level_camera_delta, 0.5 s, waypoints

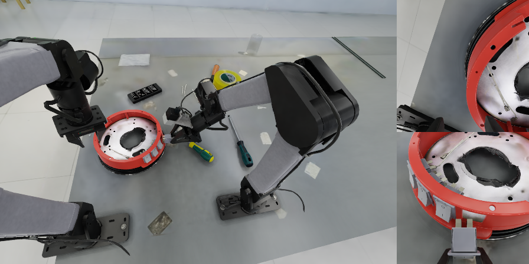R -42 498 321, -77 60 -21, -25 1 97, 24. L -271 431 257, -11 99 -10, 78 15 61, 40. Camera 555, 8 81 58, 100 -9 0

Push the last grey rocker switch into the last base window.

R494499503502501502476 L500500500500500500501
